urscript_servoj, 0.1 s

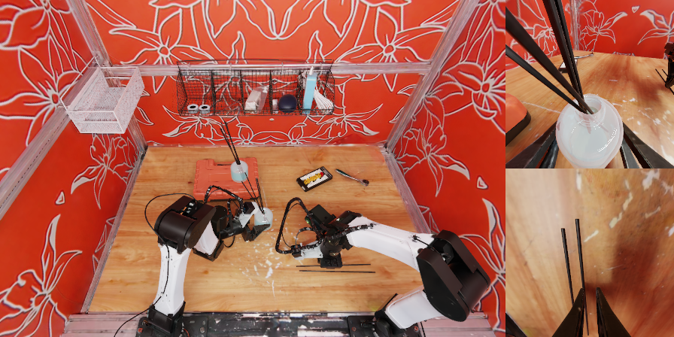R joints 36 87 48 -49 0 -53, 194 -160 25, 2 2 -100, 100 -1 2, 16. L joints -24 124 34 76 43 10, 345 35 40, 41 -90 -18, -91 -41 0, 68. Camera -130 69 877, 65 0 -76, 0 -100 0
servoj([0.6340, 1.5267, 0.8436, -0.8545, -0.0065, -0.9189]) # right
rq_move(212) # right
servoj([-0.4116, 2.1631, 0.5983, 1.3197, 0.7429, 0.1737]) # left
rq_move(69) # left

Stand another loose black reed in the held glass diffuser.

servoj([0.6402, 1.5264, 0.8392, -0.8832, -0.0031, -0.9309]) # right
rq_move(211) # right
rq_move(92) # left
